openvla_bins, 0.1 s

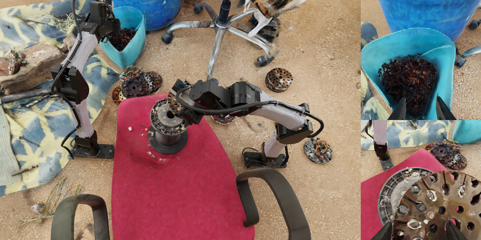R 6 -43 754, -63 -2 77, 48 -79 37, 60. L -323 -480 1059, 11 -50 86, 99 11 -7, 34. Camera 1043, 0 -43 -90

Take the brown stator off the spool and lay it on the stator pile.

140 117 133 128 131 135 54 128 128 128 128 128 128 94
